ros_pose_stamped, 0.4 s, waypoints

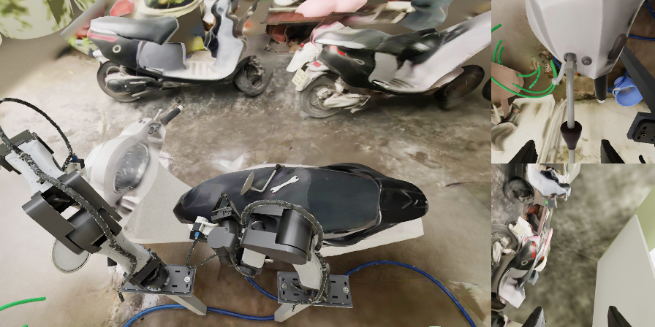R 230 44 1079, 98 14 -11, 5 35 93, 49. L 147 473 1151, -13 8 -99, 7 -99 -9, 50. Camera -143 -36 1834, 57 3 -82, 6 -100 0
right_pose: {position: {x: 0.2297, y: 0.0440, z: 1.0794}, orientation: {x: 0.382, y: 0.638, z: 0.421, w: 0.519}}
right_gripper: {position: 0.0495}
left_pose: {position: {x: 0.1472, y: 0.4729, z: 1.1505}, orientation: {x: -0.996, y: -0.037, z: 0.065, w: 0.043}}
left_gripper: {position: 0.0497}

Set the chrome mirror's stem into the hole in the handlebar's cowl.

finished: true
